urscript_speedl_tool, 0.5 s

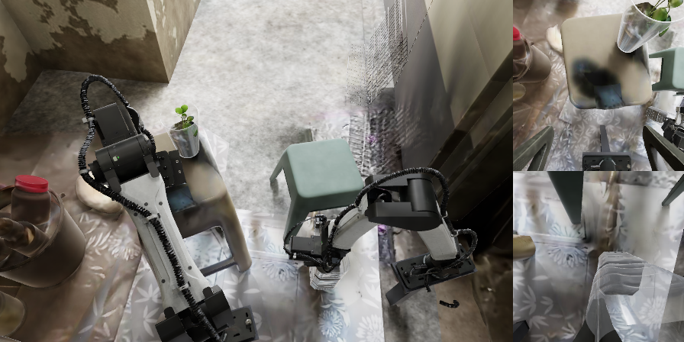R 188 1050 379, 1 96 29, 100 0 -2, 2. L -218 622 393, -12 88 46, 96 -1 27, 94. Camera 1264, 0 84 55, 100 0 0

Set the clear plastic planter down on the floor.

speedl(in_tool([-0.005, 0.000, 0.016, 0.01, 0.00, 0.00]), a=5) # right
rq_move(255) # right
speedl(in_tool([0.025, 0.023, 0.004, -0.06, 0.02, 0.10]), a=5) # left
rq_move(114) # left
